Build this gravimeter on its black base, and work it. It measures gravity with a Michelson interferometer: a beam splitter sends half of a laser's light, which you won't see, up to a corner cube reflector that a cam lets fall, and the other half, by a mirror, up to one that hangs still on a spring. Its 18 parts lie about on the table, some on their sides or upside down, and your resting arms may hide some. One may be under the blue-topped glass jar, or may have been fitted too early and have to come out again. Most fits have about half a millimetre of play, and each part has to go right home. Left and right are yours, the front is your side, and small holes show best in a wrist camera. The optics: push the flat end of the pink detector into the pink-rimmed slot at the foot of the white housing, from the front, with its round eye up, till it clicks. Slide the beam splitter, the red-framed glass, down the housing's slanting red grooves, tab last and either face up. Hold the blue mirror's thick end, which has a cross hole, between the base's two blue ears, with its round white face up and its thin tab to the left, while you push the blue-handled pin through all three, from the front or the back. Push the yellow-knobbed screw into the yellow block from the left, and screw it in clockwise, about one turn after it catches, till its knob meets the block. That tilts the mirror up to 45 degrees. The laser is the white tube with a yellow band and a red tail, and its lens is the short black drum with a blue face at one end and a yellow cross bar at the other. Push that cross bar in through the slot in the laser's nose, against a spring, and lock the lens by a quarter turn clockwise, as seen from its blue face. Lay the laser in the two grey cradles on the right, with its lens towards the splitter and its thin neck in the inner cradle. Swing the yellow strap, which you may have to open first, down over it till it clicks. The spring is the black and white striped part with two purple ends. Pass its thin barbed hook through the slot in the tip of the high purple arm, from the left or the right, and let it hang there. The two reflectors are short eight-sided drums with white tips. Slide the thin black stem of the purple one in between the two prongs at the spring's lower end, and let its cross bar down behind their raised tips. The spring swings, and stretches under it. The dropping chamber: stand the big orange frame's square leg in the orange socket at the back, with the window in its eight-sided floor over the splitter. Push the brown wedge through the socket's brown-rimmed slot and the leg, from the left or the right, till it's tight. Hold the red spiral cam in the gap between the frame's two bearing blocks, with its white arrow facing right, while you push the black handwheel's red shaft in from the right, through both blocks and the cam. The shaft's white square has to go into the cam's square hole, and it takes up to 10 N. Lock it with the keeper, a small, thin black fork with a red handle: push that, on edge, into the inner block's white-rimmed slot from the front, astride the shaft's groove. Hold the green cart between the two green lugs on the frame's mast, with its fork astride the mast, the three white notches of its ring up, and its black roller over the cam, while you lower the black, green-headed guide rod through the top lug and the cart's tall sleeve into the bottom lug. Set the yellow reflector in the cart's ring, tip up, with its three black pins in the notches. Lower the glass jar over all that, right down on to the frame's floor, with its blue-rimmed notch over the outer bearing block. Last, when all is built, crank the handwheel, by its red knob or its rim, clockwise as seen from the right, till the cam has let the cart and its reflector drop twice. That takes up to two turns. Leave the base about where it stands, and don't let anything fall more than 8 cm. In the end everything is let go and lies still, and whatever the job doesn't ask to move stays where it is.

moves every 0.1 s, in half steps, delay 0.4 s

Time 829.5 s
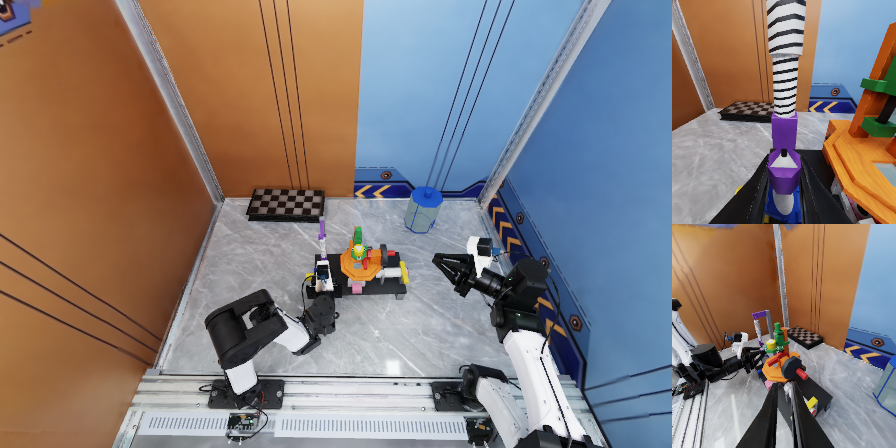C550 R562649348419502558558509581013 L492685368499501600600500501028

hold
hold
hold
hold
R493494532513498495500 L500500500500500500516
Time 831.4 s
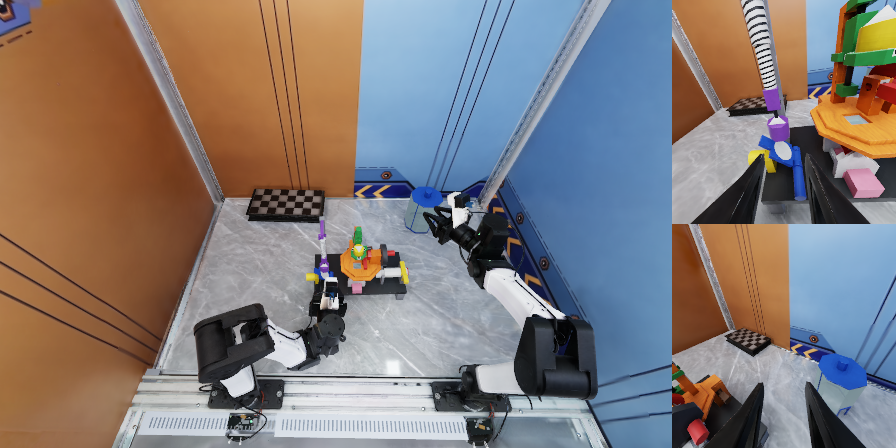C550 R572655395452511587588503548042 L495688354499507600598518499042

R549566581488554497500 L519456447483518597500
R525568567488538497500 L504444447485520601500
R506568555491526496500 L496434449488522603500
R504540534494518498500 L493422449490524604500
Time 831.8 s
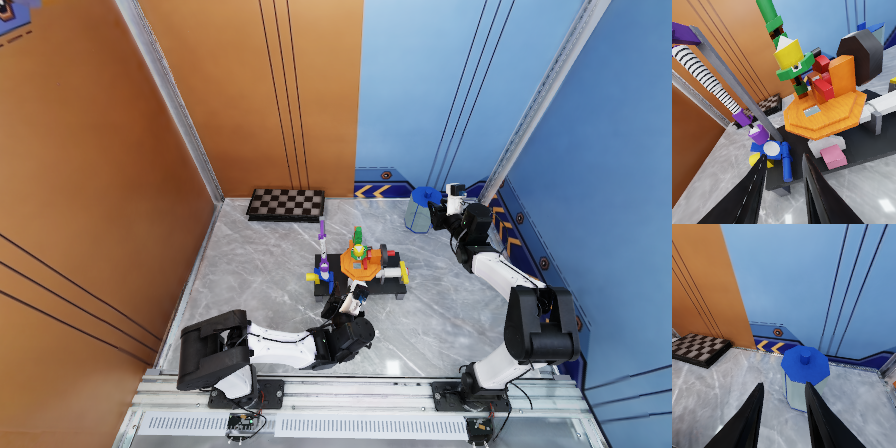C550 R582664412483519597598503517042 L506683347504516599586549489037

R502514518500512500500 L492416451491528603500
R506488509504508501500 L517414461494534588500
R504482508506506502500 L540420469496536574500
R502486508506504502500 L543446493497528554500
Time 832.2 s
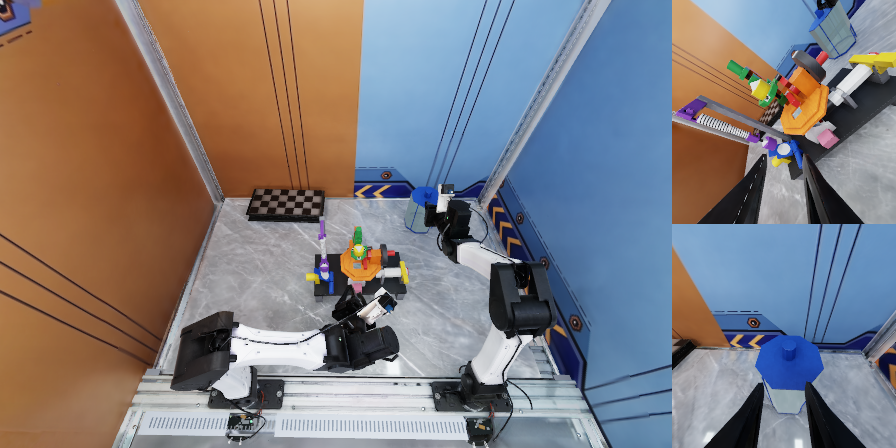C550 R585677422500528596600500500042 L512674339506525597557579476037

R500486507506502502500 L544470510500520536500
R498488506 L523490513499512526500
R499492504 L513492509500506514500
R498496503 L504488508501502506500
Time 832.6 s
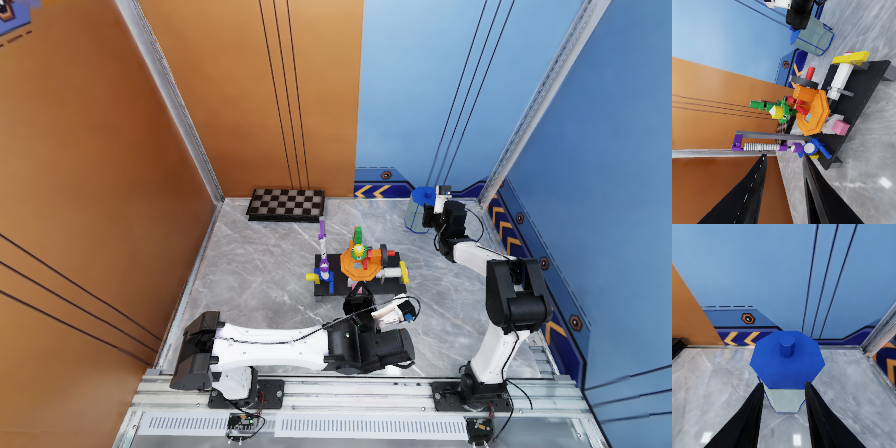C550 R586679423503529596600500497042 L518658334512530595524592468037

L501484506
L501484506
R499504502 L498486506
R500504500 L498486506
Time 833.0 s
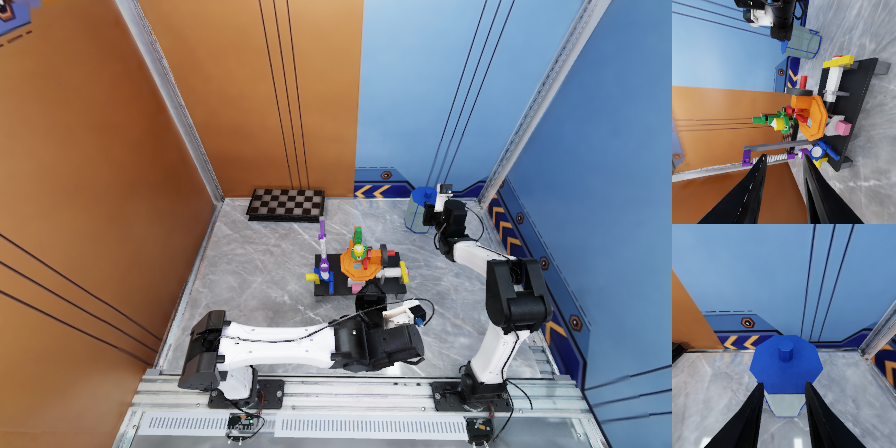C550 R586677424504527596600500496042 L522658334515532594509594467037

L498492503
L499494502
L498496499
hold
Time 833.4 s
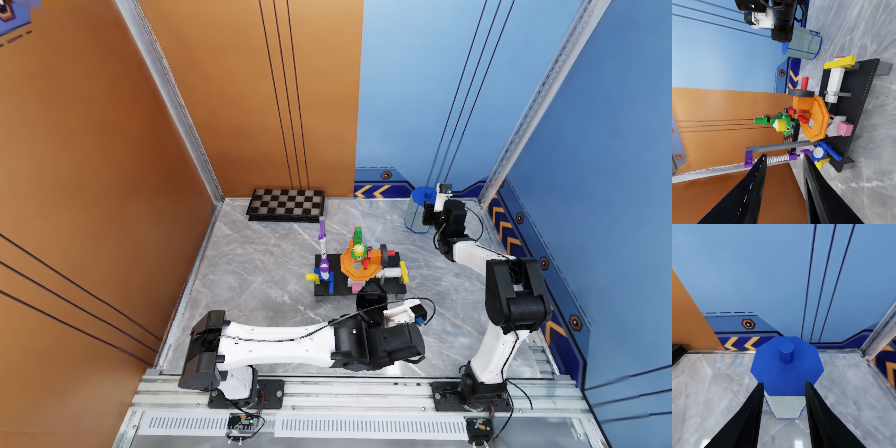C550 R585677424504527596600501496042 L522657334515531594509594467037

hold
hold
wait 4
R505506525498500499508
R509512544498500499508
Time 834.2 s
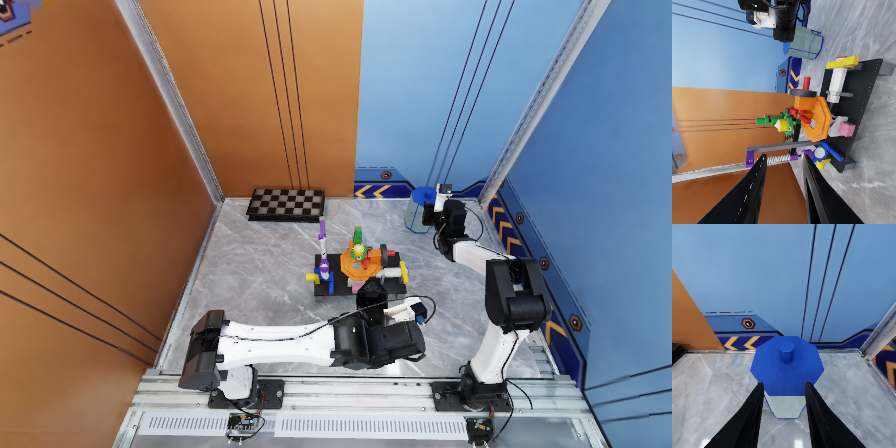C550 R585677424504527596600501496042 L522656335515531594509594467037

R511516548498500499505
R509522540
R509520533
R510514531
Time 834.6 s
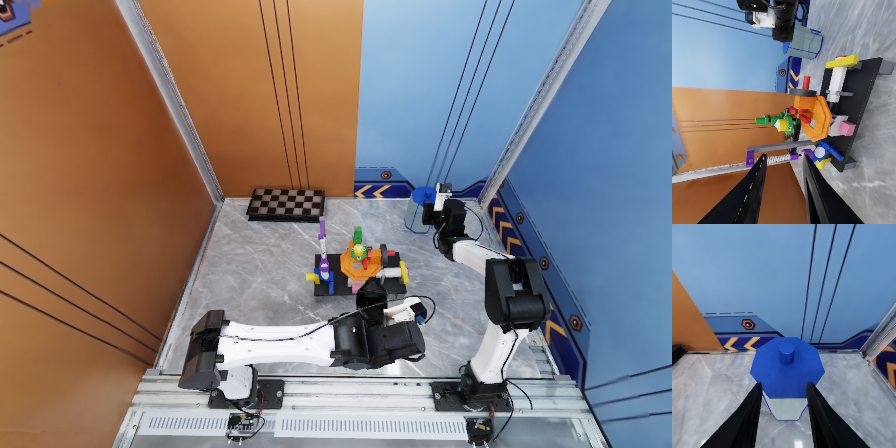C550 R585677426504526597600501496047 L522656335514531594508594467037

R513514523
R513518516
R514520515
R513518516
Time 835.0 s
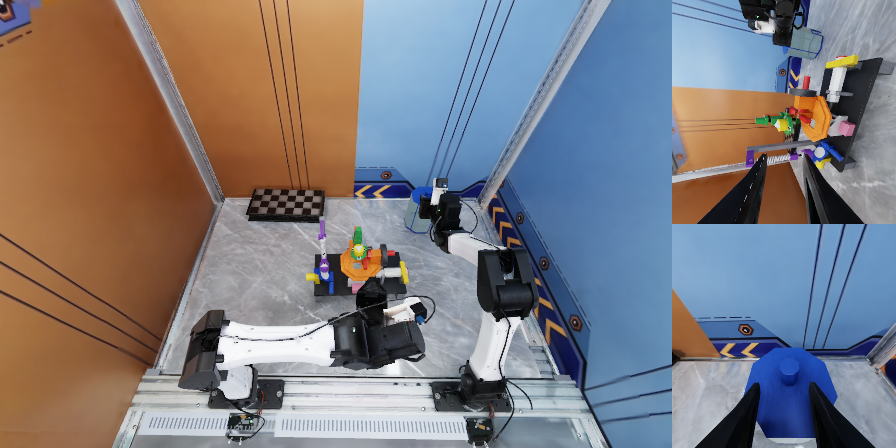C550 R585678434503525597600501496050 L522656335514531594509594467037

R510518517494500498500
R510518517
R511520512
R511520505
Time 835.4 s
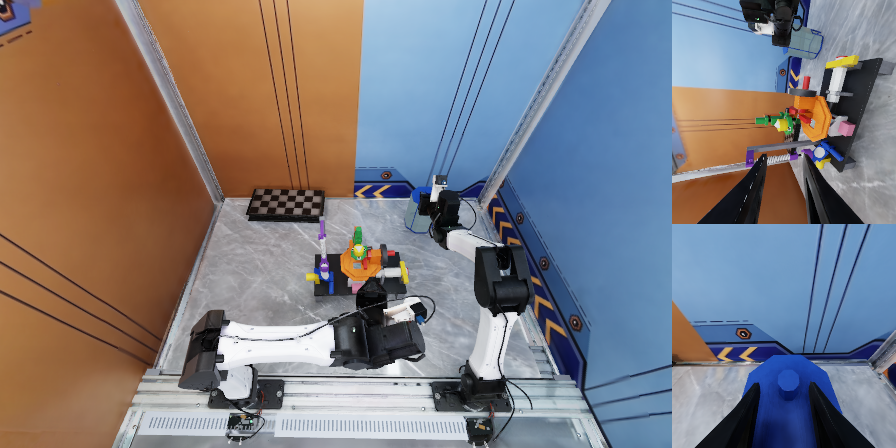C550 R586678437504524597600501496050 L522656335514531594509594467037

R512518501
R510516499
R510516499
R510516499
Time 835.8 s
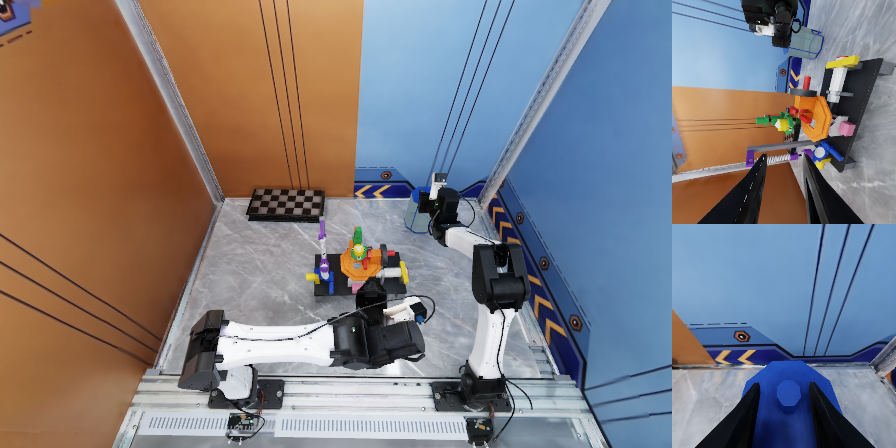C550 R586679440504524597600501496050 L522656335515531594509594467037

R508514498
R506512499
R500506500
hold
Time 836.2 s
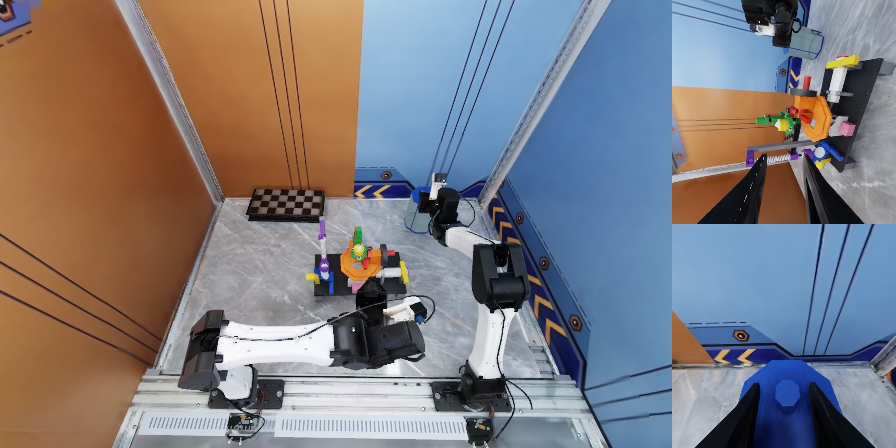C550 R586679440504525597600501495050 L522656335515531594509594467037

hold
hold
hold
R500498500503500499460
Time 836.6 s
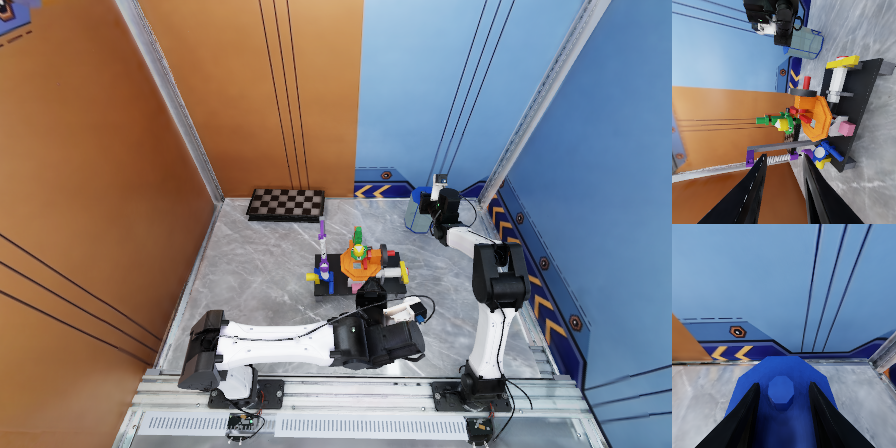C550 R587681440504527596600500496050 L522656335515531594509594467037

R500498500503500499460
R500498500503500499470
R500498500502500501480
R500498500502502501479
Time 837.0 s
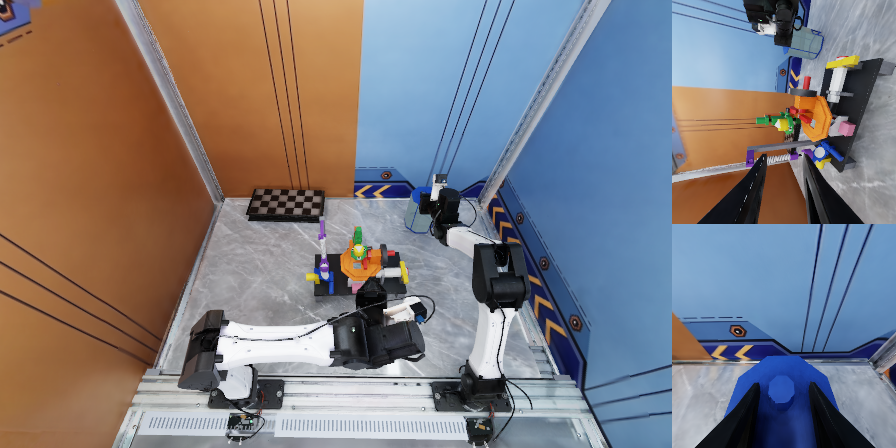C550 R587681440504527596600500496040 L522656335515531594509594467037

R501498498502502501479
hold
hold
hold
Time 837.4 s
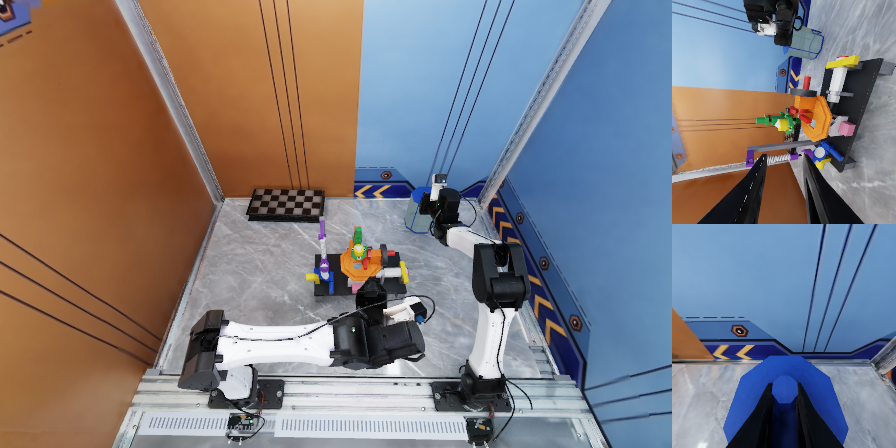C550 R587681440503527596600500497022 L522656335515531594509594467037

hold
R501472498
R501444498
R489436488493496500490
R476430474484490502490
R458408459484484502490
R443388449486480503490
R418352447493472503490
R397318450504466505490
R388288444513464506490
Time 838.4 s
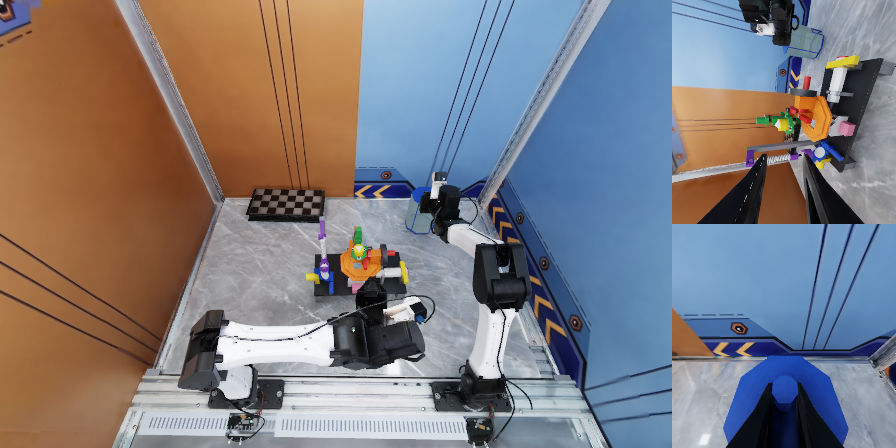C550 R587680439503533594600499497022 L522656335515531594509594467037

R390272438518464505490
R398276426520466506490
R402288417518466505490
R408304404517466504490
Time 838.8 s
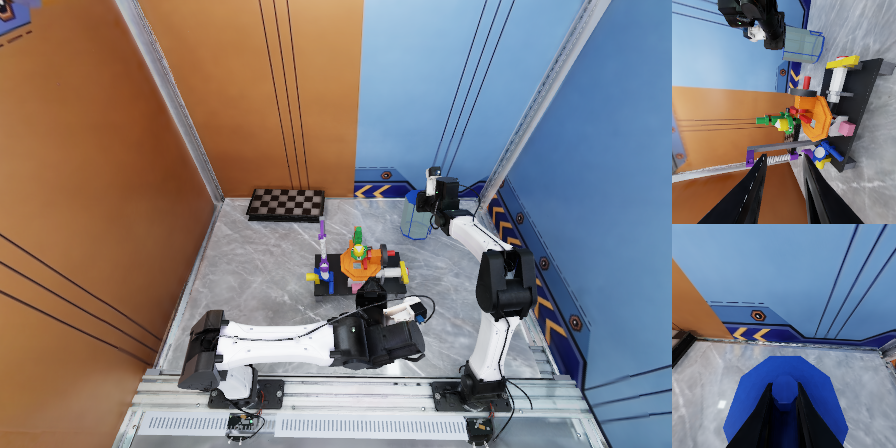C550 R577673433493546589600501507022 L522656335515531594509594467037

R409314395515464503490
R414318384515464503490
R418318375516464506490
R424322362517464507490
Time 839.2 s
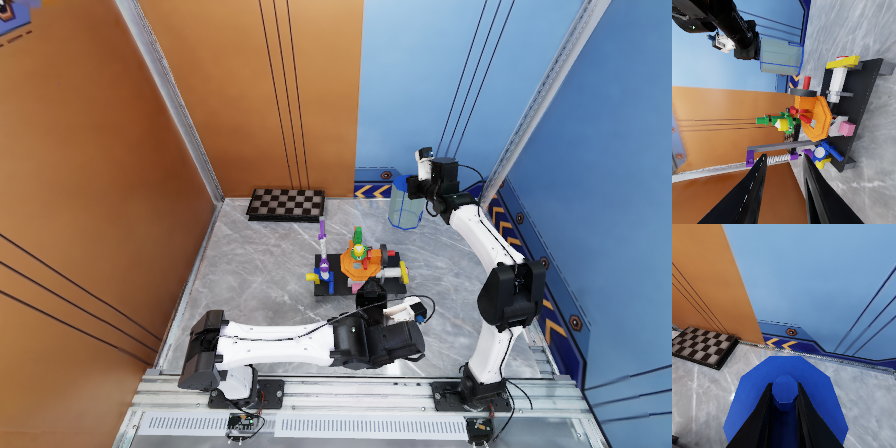C550 R561650426479543588598503522022 L522656335515531594509594467037

R427326354517464507490
R434334344520464506490
R438340342520462506490
R444348337522462507490
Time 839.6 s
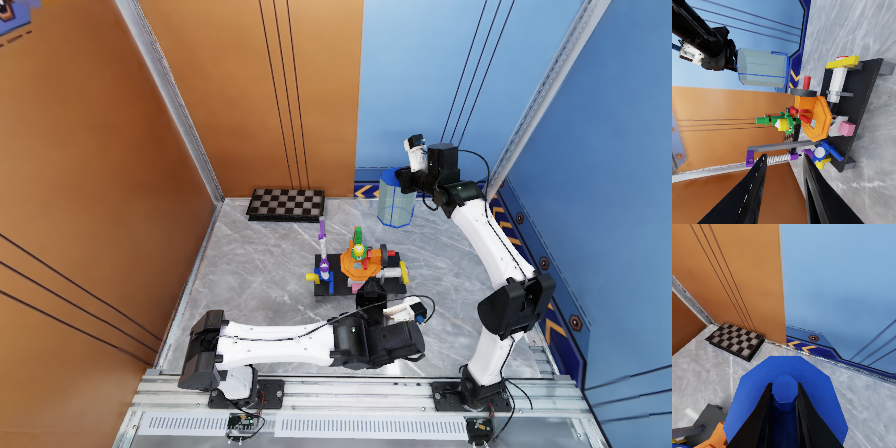C550 R547634414466543583593504536022 L522656335515531594509594467037

R448352334523462508490
R448350342532464514490
R444346351540466520490
R445406388530472516490
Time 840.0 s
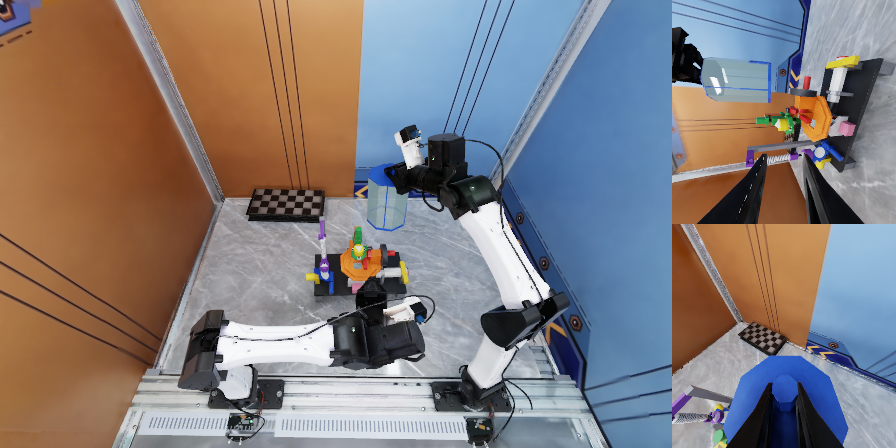C550 R535617397452541578586504551022 L522656335515531594509594467037

R435464410515472513490
R463500448510482509490
R485512476510492509490
R500478483515496513490
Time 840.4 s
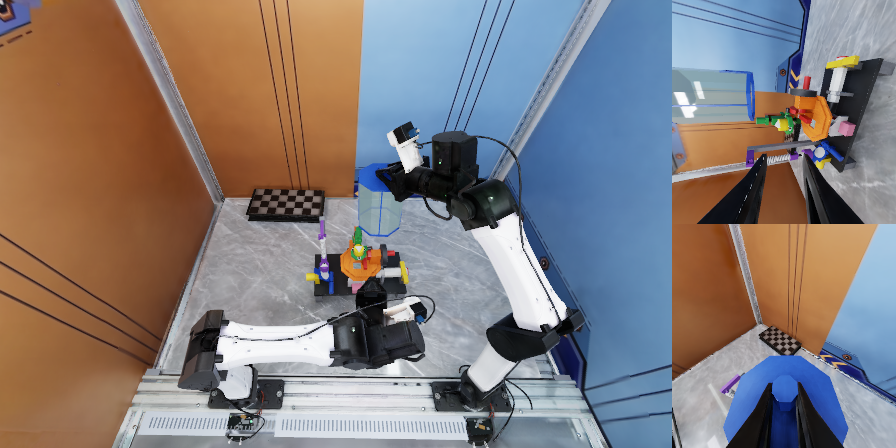C550 R525605380441535573578500563022 L522656335515531594509594467037

R506454477515496513490
R508434477517498514490
R511428476519498515490
R511428476519498515490
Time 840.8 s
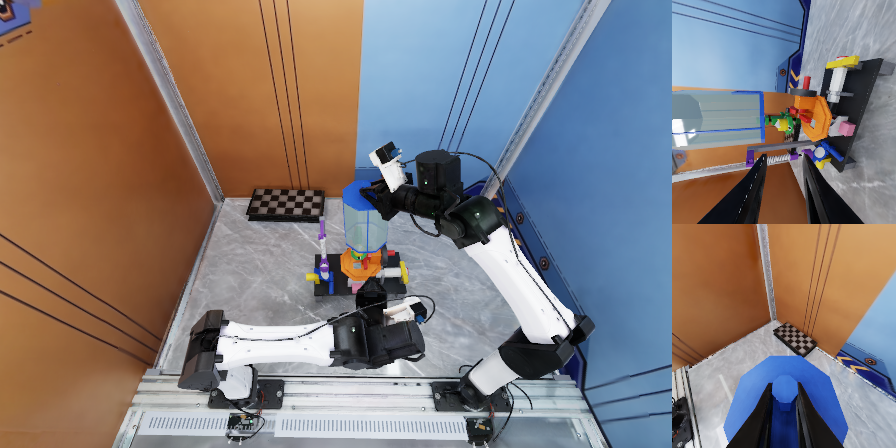C550 R517613373435537566572501570022 L522656335515531594509594467037

R511428476519498515490
R508434477517498514490
R506446480514498512490
R502466489510498507490
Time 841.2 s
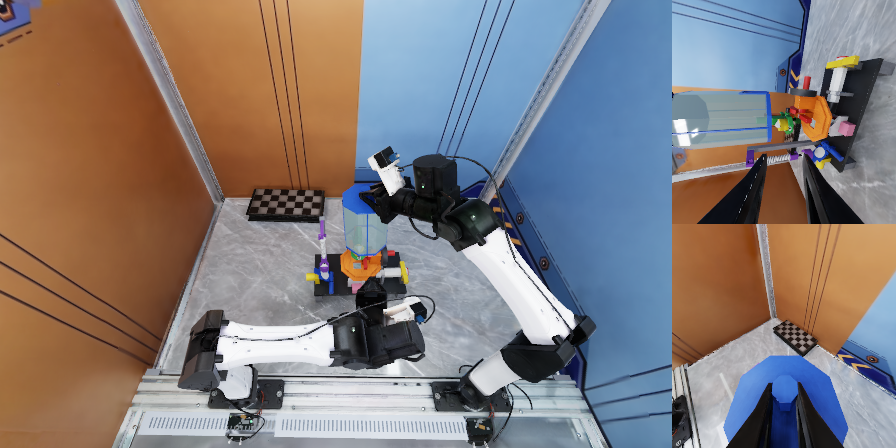C550 R517615373435537566572501570022 L522656335515531594509594467037

R498488499
R495504504
R495508504
R495508504
